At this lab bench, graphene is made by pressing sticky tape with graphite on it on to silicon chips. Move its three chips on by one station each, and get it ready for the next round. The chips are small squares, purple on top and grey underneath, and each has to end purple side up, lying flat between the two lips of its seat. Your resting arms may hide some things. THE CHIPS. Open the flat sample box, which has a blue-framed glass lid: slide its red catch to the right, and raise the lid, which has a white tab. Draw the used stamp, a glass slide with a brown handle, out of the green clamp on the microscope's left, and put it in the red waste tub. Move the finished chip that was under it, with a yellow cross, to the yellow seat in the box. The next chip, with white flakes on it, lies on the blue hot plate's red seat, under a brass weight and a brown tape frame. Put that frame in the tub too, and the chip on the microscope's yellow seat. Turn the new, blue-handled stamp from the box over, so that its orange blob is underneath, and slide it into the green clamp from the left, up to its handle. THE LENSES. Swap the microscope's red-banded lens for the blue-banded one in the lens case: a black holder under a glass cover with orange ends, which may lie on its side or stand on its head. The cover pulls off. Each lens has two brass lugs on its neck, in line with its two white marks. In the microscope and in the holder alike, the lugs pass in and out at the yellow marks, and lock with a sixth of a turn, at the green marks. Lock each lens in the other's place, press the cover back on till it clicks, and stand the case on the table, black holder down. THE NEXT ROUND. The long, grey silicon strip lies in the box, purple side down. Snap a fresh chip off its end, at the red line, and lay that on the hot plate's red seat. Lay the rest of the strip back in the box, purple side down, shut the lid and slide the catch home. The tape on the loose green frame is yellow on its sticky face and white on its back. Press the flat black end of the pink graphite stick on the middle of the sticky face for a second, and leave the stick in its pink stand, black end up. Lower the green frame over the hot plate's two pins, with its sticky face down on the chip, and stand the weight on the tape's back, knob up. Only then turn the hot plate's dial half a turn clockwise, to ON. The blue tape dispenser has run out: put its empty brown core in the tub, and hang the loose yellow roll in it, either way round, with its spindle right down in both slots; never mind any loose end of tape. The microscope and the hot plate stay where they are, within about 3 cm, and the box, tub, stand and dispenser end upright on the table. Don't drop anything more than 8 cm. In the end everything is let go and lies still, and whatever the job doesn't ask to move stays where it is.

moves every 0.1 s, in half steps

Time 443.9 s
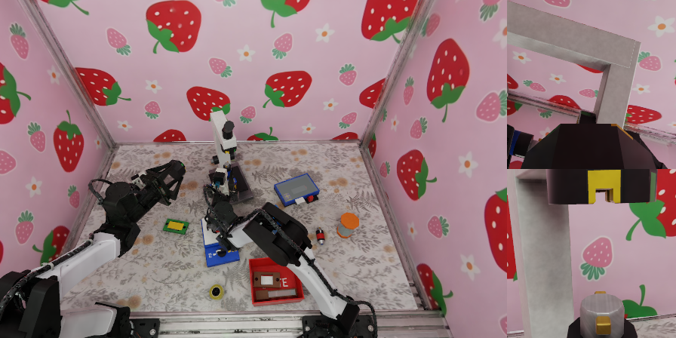C550 R477675400515481597599501485026 L441656384552503585477404517056

R510504553494500497490
R508508542495498495490
R504508533495496495490
R499502528495494495490
R498492522495494495490
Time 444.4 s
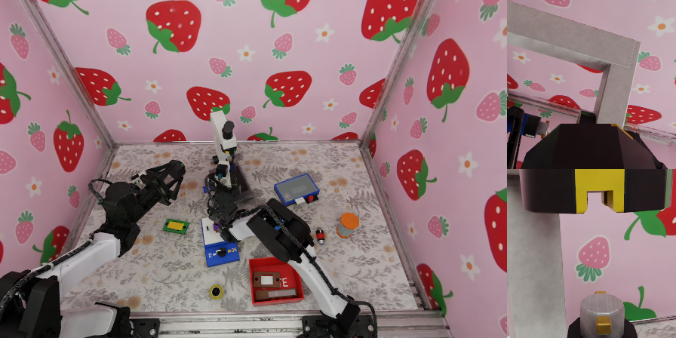C550 R478675406516483597599501484026 L441656384552503585477404517056

R501482518497494495490
R502472513
R502458509
R505454507
R507452507505496505490
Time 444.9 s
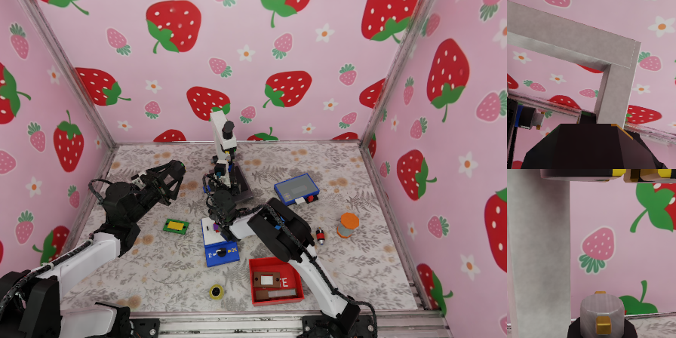C550 R477677407513486598599496486026 L441656384552503585477404517056

R509450506505498505490
R509450506505498505490
R509450506505498505490
R509450506507498505490
R509452506507498505490
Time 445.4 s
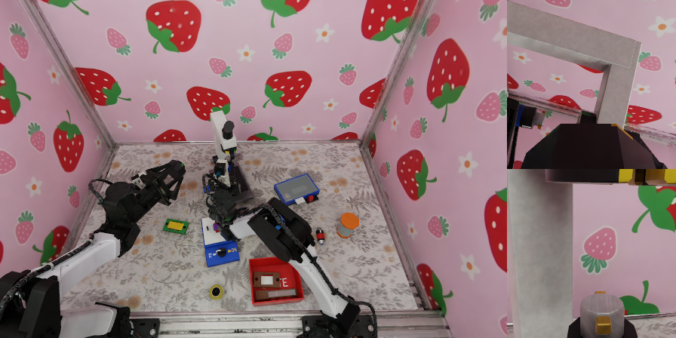C550 R477677407513486598599496487026 L441656384552503585477404517056

R511452506507498505490
R511452506507498505490
R511452506507500505490
R511452504507500505490
R511452504507500507490
R511452504507500505490
R511452504507500505490
R511452504507500505490
R511452504507500505490
R511452504507500507490
R509456504505500505490
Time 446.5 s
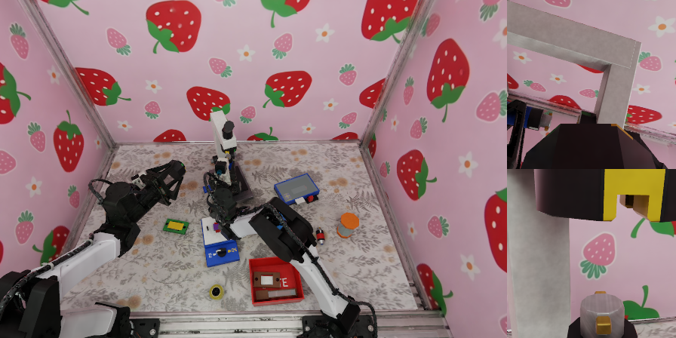C550 R478674408513485598599498486026 L441656384552503585477404517056

R506468503
R502484502
R500492502
R500492502
R500492502
R500492502
R500492502
R500492502
R500492502
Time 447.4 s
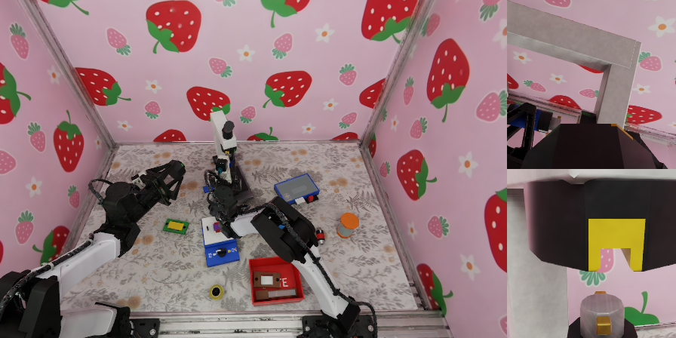C550 R478672408513485598599498486026 L441656384552503585477404517056

R502492502
R502492502
R502494500
R502496500
R502496500
R500492500
R500486500
R498482498
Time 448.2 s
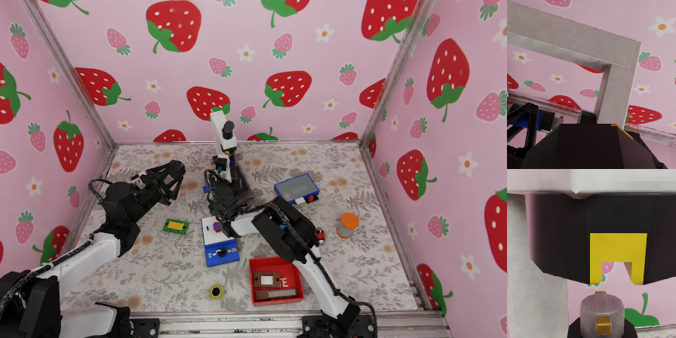C550 R478671408513485598599498487026 L441656384552503585477404517056

R495478495502498502490
R497480495
R497482495
R495488495
R495494495
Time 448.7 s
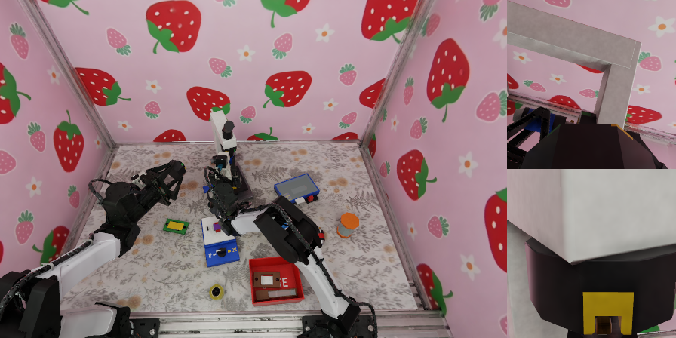C550 R478668408513484598599499487026 L441656384552503585477404517056

R495498495
R494500497
R494500497
R495500495
R495498495
R494498497
R495500495
R495498495
R495498495
R495498495
R495498495
R495498495
R496498497
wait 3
R498496498
R498492500
